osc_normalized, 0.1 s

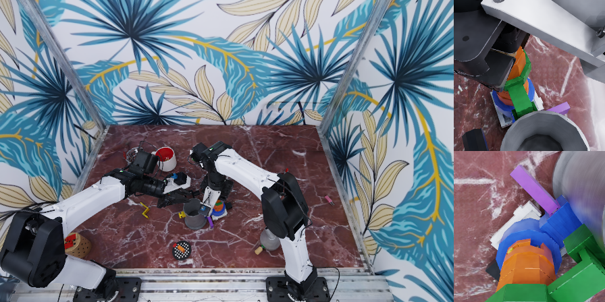R 279 -42 113, -6 0 -100, 39 92 -2, 47. L 258 61 159, 0 -82 -57, -100 0 0, 23. Camera -109 -65 883, 62 -1 -78, 0 -100 1

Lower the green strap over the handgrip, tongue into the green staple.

[-0.001, 0.000, -0.017, 0.000, 0.000, 0.000, 0.27, 0.000, 0.000, 0.000, 0.000, 0.000, 0.000, 0.50]
